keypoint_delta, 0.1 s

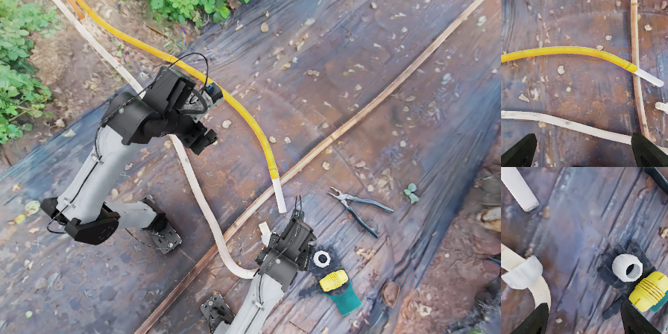R 123 885 22, 32 94 15, 92 -26 -31, 69. L -121 692 313, 36 88 30, 64 0 -77, 91. Camera 1002, 0 96 29, 100 0 0

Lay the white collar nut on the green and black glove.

R493503518465504469485513504 L500500500503500496497500503
